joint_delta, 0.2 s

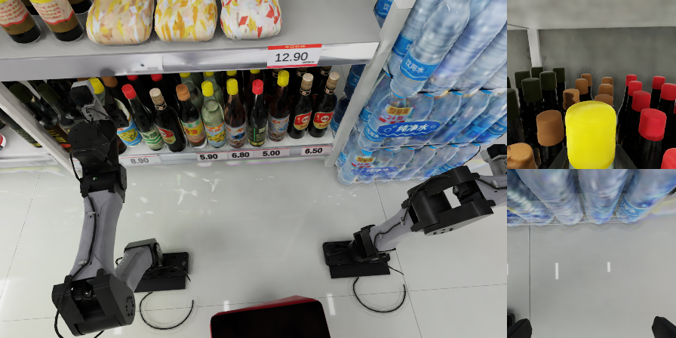R joints -85 92 93 -88 -27 -84, 103 -591 88, 46 1 -89, -1 -100 -2, 92. L joints 8 54 44 18 -1 -1, 354 364 256, 98 15 14, 16 -99 0, 31. Camera -168 22 787, 47 -3 -88, -7 -100 0

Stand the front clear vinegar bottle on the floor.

L520393471438520498469
